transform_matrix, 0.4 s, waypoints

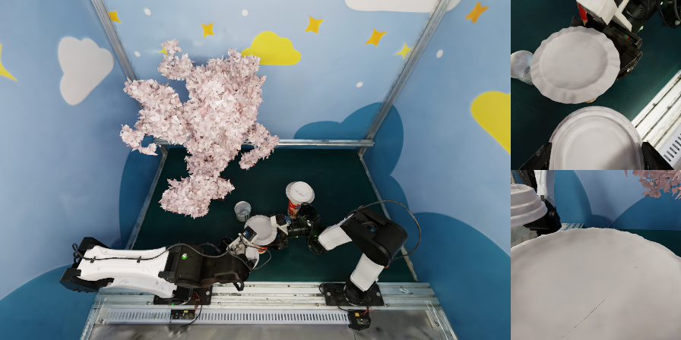R 180 23 129, -10 99 -12, 99 10 -2, 80. L 82 82 216, 50 -47 -73, -69 -73 -1, 72. Camera -132 56 888, 64 -1 -77, 0 -100 1
right matrix: 0.010 0.995 -0.103 0.180 0.120 0.101 0.988 0.023 0.993 -0.022 -0.119 0.129; gripper: 0.080
left matrix: 0.525 -0.687 0.502 0.082 -0.502 -0.726 -0.469 0.082 0.687 -0.005 -0.727 0.216; gripper: 0.072

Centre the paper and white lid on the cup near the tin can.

right matrix: 0.016 0.994 -0.104 0.177 0.120 0.102 0.988 0.025 0.993 -0.028 -0.117 0.129; gripper: 0.077
left matrix: 0.528 -0.672 0.519 0.084 -0.484 -0.740 -0.467 0.083 0.698 -0.005 -0.716 0.222; gripper: 0.071
